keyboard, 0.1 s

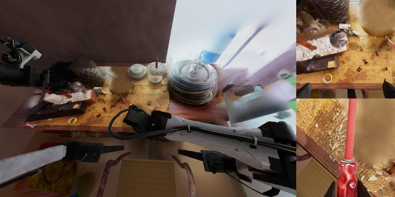R -61 492 102, -33 92 22, 78 13 62, 27. L -429 260 234, 1 89 46, 100 0 -4, 92. Camera 559, -2 87 49, 100 3 0

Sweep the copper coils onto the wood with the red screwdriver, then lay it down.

R> d2 s2 q2 x27
